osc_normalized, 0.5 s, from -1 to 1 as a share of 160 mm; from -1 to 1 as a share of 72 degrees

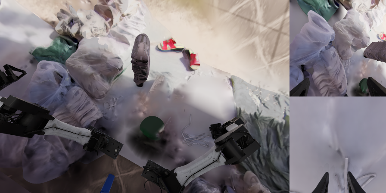R 376 -389 39, 0 0 -100, -80 -61 -1, 32. L 69 584 492, 55 17 -82, 69 -65 33, 95. Camera 88 -26 1034, 29 15 -94, 47 -88 0

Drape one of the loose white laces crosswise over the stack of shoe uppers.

[0.007, -0.005, 0.001, 0.000, 0.000, 0.000, 0.33, -0.003, 0.001, -0.001, 0.002, -0.004, -0.003, -1.00]
